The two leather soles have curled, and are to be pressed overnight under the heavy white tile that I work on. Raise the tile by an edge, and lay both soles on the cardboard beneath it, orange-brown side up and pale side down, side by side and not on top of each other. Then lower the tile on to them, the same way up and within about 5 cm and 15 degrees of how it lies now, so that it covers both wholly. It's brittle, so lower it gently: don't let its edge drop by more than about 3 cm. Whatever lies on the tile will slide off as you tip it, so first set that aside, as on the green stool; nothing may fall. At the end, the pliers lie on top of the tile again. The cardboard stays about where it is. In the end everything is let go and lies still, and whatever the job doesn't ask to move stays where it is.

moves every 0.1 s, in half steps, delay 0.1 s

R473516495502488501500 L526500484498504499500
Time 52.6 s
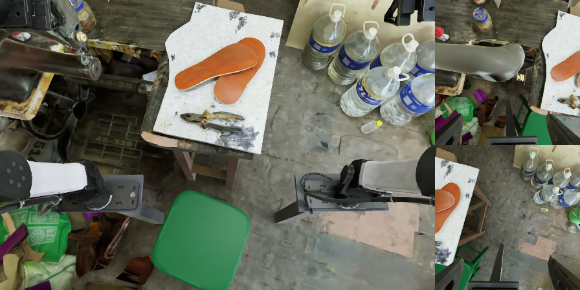C570 R589603352500587549600499502092 L415603350503587549600497499092

R447532493504476500500 L554498470497506501500
R404550486508456502500 L593522452491524500500
R374556477512442504500 L614546442487538500500
R357564470512432507500 L623576454478552504500
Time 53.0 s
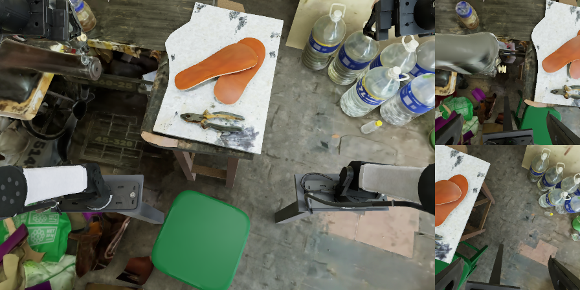C570 R577612351490586549598499521092 L429607344511590543599496484092

R355570471512428507500 L628590472476560508500
R355574471510428507500 L621598511476560512500
R356574469508428506500 L616602538476558517500
R357574468507432508500 L603606566476552519500
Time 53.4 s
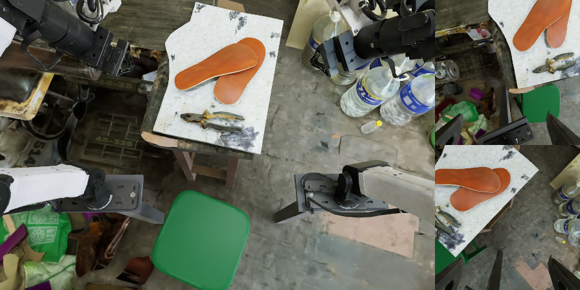C570 R553626347469583546582499558092 L451622343519595524588495452092

R358572466509432509500 L597608578477550522500
R358574464506436510500 L589602589482548522500
R358580464503438508500 L592588600488550519500
R359586462501440507500 L594586601493552517500
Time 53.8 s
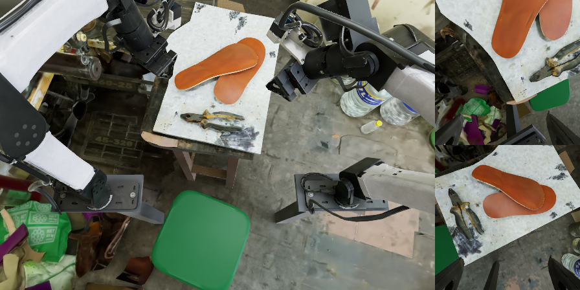C570 R528639344450578537556497583092 L466643355510599503574495433092

R362586461501442507500 L597590599495554518500
R363584460503446508500 L589592585496550516500
R363584460503448508500 L577590572497544514500
R383584461502454505500 L549570548502532510500
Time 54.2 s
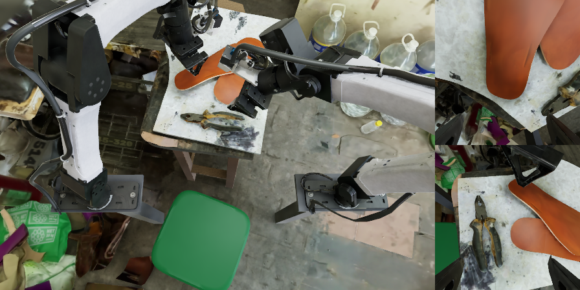C570 R504653340437574523529495595092 L481661369501600495557496418092

R401584464500462504500 L531552532503522506500
R437568474498474504500 L517524520505514503500
R465558477496482503500 L515506519505508498500
R483532484496490503500 L515500515505506498500
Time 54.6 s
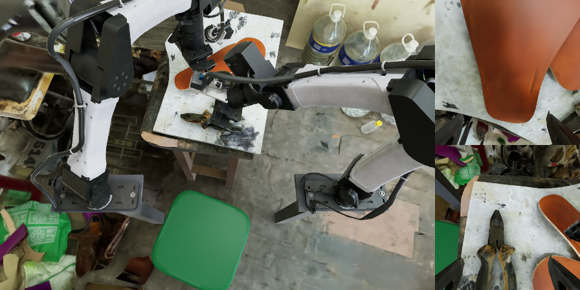C570 R492666337434574514515495599092 L483668371497600494551496414092

R490514485497492501500 L515500515505506498500
R491504486499494502500 L515500515505506498500
R490500488498494504500 L515500515505506498500
R490500488498494504500 L511500508
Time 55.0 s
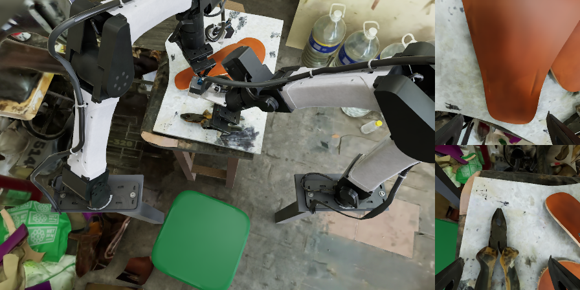C570 R492667337434574513514495599092 L484667372497600495550497413092

R492500489498494504500 L507502504
R494502490 L504502502
R497504494
R497504496
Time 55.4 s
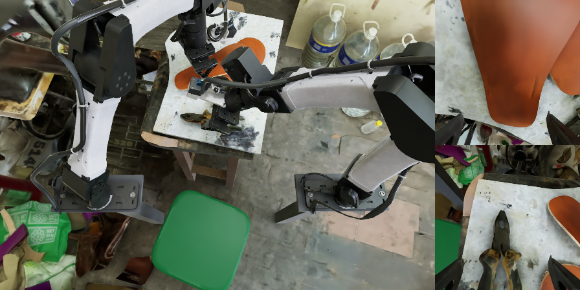C570 R491667336433573512512496599092 L484668373497600496548498413092

hold
hold
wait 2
R504514497497502496490 L506506501498498499500
R505528496495504493490 L513516500497496501500
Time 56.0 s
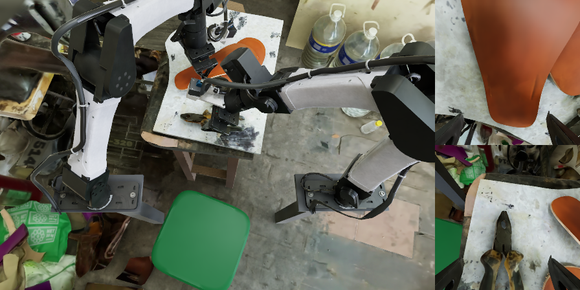C570 R491668335433573511512496599087 L485668373498600496548498412092

R508544493492506489495 L513522498496494503500
R510550494491508486500 L507526495494492503500
R510544498490510488500 L502516496496492503500
R510536503494510490500 L499506497497494501500
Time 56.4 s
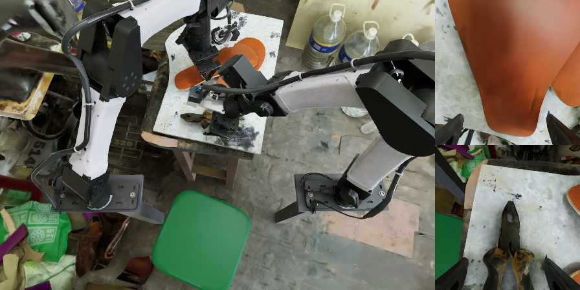C570 R492675333437578507511501599083 L486672373496600495549497413092

R506520505497510494500
R506510505499508497500
R503502506501508498500
R503500506501506498500
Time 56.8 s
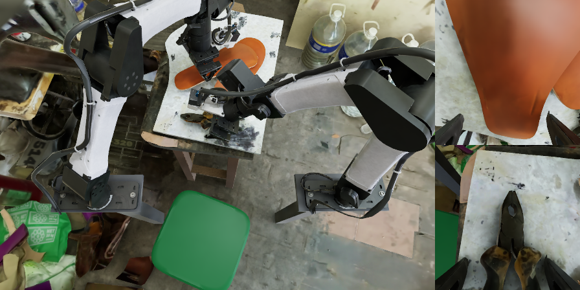C570 R492678333438579506513502599082 L486672373496600495549497413092

R503500508501506498500
R503500508501506498500
R503500506
R503500506
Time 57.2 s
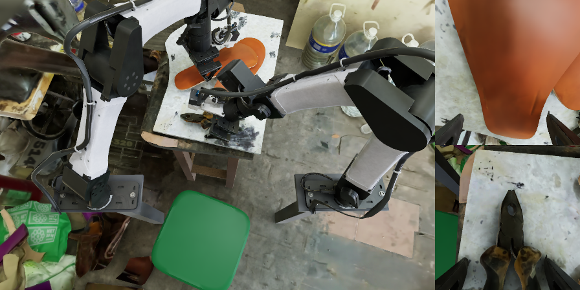C570 R492678333439579507514502599082 L486672373496600495551497414092

R502500505
R503500504
R503498504
hold
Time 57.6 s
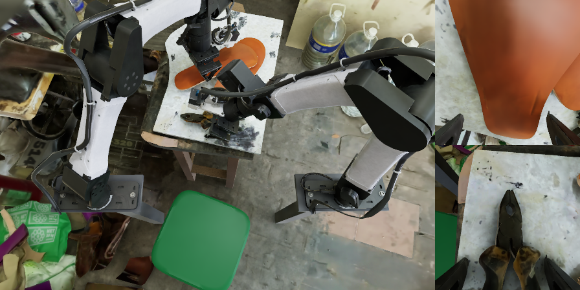C570 R492678333439579507515502599082 L487672373496600495551497414092

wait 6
R501500503501500498460 L494514495496498503500
R501498503501500498460 L490530488493496505500
R500500500500500500460 L488540485492496507500
R499500502500500500460 L487546482489498508500
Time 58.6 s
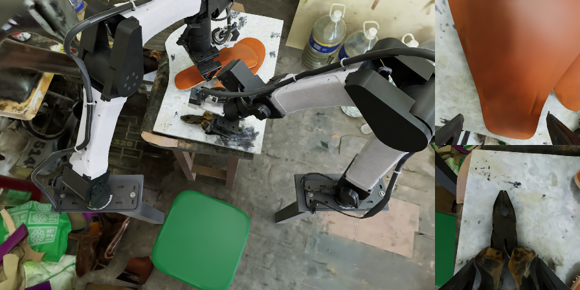C570 R493678333439579508516502599063 L487673373496600494551497414092

R500500500500498500460 L487542482489498508500
L488532485492498507500
L490524485493500505500
L489520487494500503500
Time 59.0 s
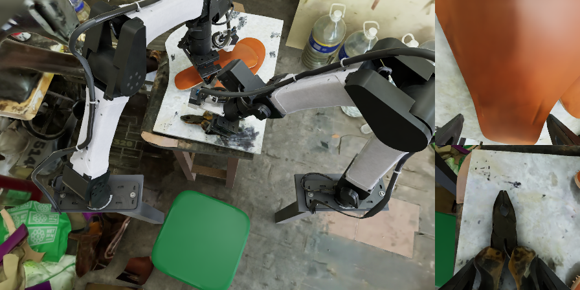C570 R493678333439579508516502599063 L486675372495600492552496415092

L489520487494500503500
L489520487493500505500
L491516491495500504500
L494512495
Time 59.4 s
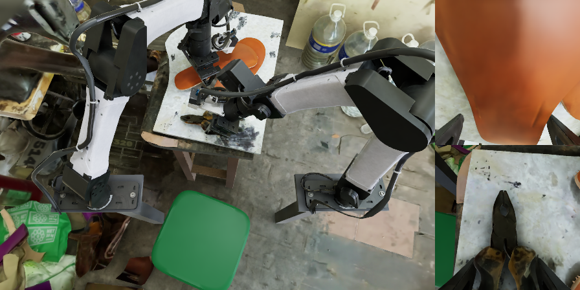C570 R493678333439579508515502599063 L485677371494599490552495415092

L494508495
L496504498
hold
hold
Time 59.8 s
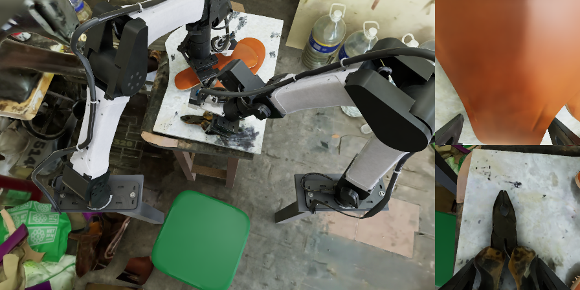C570 R493678333439579508515502599063 L485678370493599489552494415092

hold
L499500502500500500460
L499500502500500500460
L500500500500500500460
L500500500500500500460
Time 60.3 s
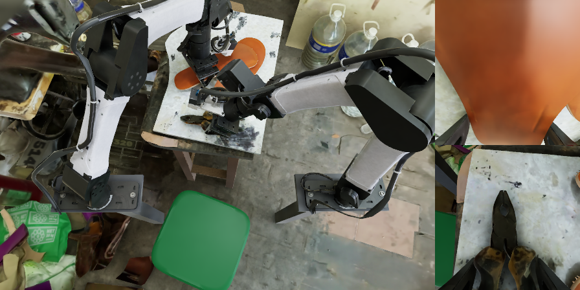C570 R493678333439579508515502599063 L485678371493599489552495415077

L500500500500500500460
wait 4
R496486503503502504490 L503486504504500497490
R493470505505502507490 L504472505506500497490
R488444510509502514490 L506446510511500492490
R485418512515502519490 L510420515518500487490
R495400484516494517490 L501394485518484487490
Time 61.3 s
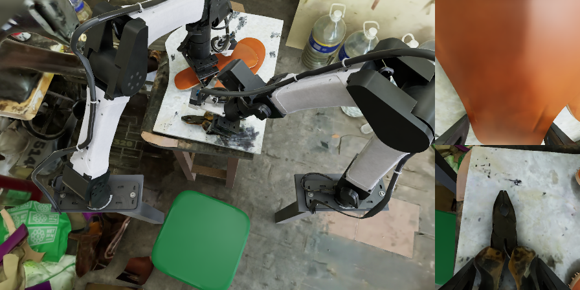C570 R493677333440579509516500599063 L485677371493599490552495415077

R507392452516486513490 L493372453517470489490
R526424403514474507490 L482384409515448490490
R537462373516464504490 L479412376512432490490
R549494359515456497490 L478440353506424492490
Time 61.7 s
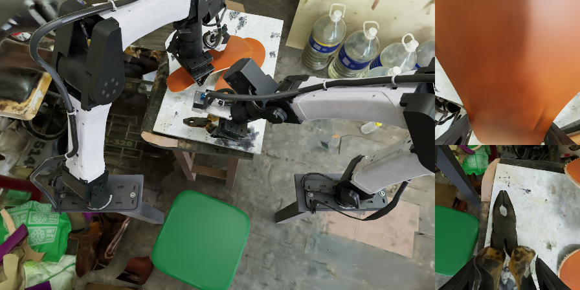C570 R499666320439579507505495600063 L480664357496600493567498426077

R553506361514454494490 L478454348505418491490
R543506371516450499490 L481460348505422491490
R536508379515448501490 L485462348506426492490
R528518386513446500490 L492468347506436492490
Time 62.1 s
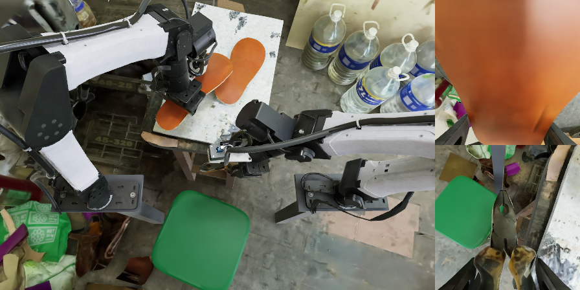C570 R509671296446584495477490597063 L474661330497600492588499453077

R526528390511446501490 L495476346504444493490
R523536397510446503490 L495484346504456493490
R518540401509446505490 L495490346503464495490
R511548406509446505490 L495500346502474496490
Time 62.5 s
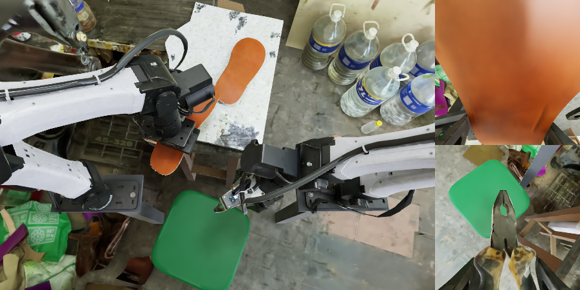C570 R515678278452586483447487584063 L472660302498600494595500467077

R512560409506446501490 L494508348501480498490
R518574414505448498490 L493524350501486498490
R518580419503448499490 L496536353504490497490
R516588427500450500490 L492560365503486499490
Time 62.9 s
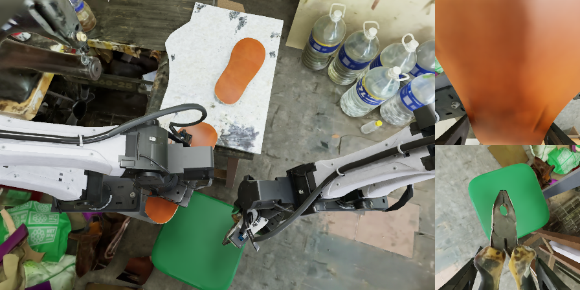C570 R516688266458587475428485567063 L471664279497600494593501464077

R517594432496452498490 L490578377504482502490
R515592445491458495490 L481606402505478507490
R510588451488462493490 L479620419505476507490
R488578458484468496490 L476634442504476505490
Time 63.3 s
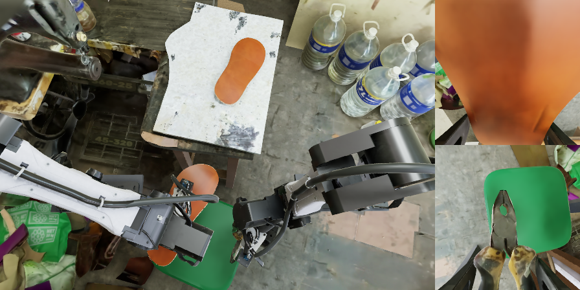C570 R520709258470590468413489548063 L471683256497600496594501465077

R463568458479472500490 L476638456503478504490
R451560465475476500490 L473642470503482504490
R449558473473480499490 L473644479503484504490
R448560479471484499490 L472646485502488501490
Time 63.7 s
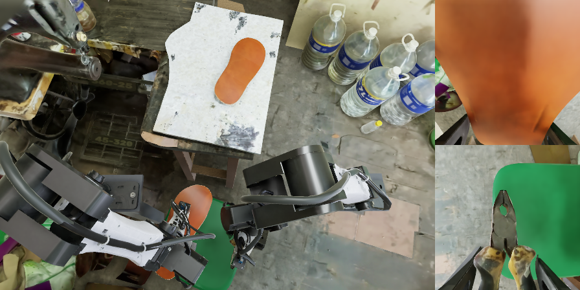C570 R514723255478589459408495539063 L468710249498600495596500472077

R452562479470486498490 L471646491500492500490
R467564481473488499490 L477628497501494503490
R477564479475490500490 L482610500
R491550479481490501490 L500578491
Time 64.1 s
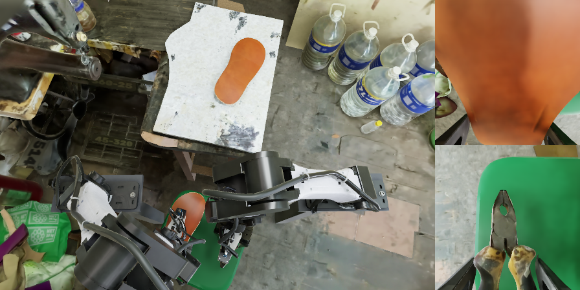C570 R508737254483586452407502536063 L462734250496600496597503475077

R492536480482494504490 L516554482497498494490
R490512481486496506490 L518526482497500494490
R490496484486496506490 L515510485
R492488485486496504490 L515500485
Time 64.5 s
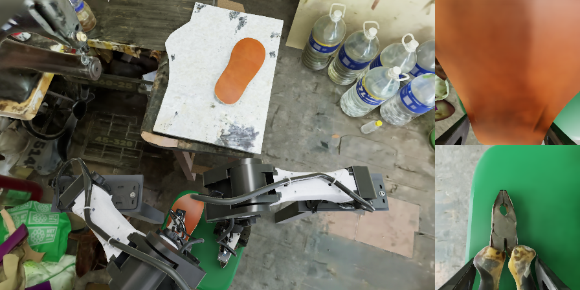C570 R508743254484585450406503534063 L463741249497600495597502475077

R492486485486498504490 L515500485
R492488485486498504490 L515500485
R494488486486498504490 L515500485
R496490486489498503490 L513500489
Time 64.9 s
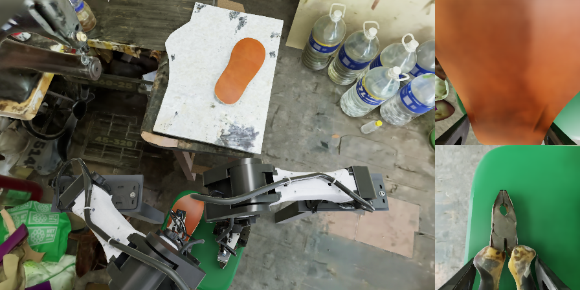C570 R507743253484584448406502533063 L463741248498600495597501475077

R498492490493498501490 L508498493
R501496494 L504498497
hold
L504498500
